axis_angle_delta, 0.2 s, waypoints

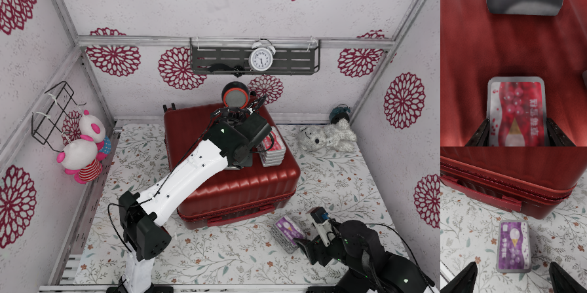R 147 -187 159, 62 47 -62, 60 -80 0, 80. L 345 29 271, 58 0 -82, -1 -100 -1, 59. Camera -121 77 879, 64 -2 -77, -1 -100 1

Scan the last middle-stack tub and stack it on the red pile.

right position: 0.0 0.0 0.0; rotation: 0.60 0.60 -0.53 0.1; gripper: 8.0
left position: -0.4 0.5 0.7; rotation: 0.84 0.54 0.11 1.9; gripper: 4.9
